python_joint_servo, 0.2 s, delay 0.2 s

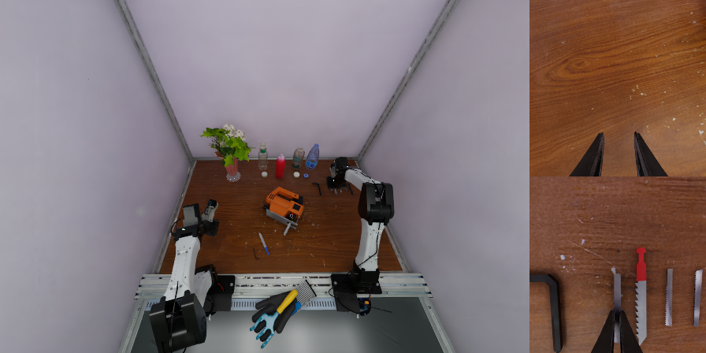R joints 0 129 97 -38 1 -1, 508 -327 33, 35 -4 -94, -1 -100 4, 6. L joints 14 53 33 -39 16 24, 239 317 112, 55 -15 -82, -26 -97 0, 29. Camera -116 87 895, 63 -1 -78, -1 -100 1
right.servo_j([0.001, 2.244, 1.687, -0.659, 0.017, -0.026])
right.gripper.move(0.006)
left.servo_j([0.239, 0.917, 0.574, -0.674, 0.282, 0.418])
left.gripper.move(0.029)

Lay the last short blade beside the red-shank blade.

right.servo_j([-0.005, 2.271, 1.688, -0.642, -0.017, -0.031])
right.gripper.move(0.000)
left.gripper.move(0.030)
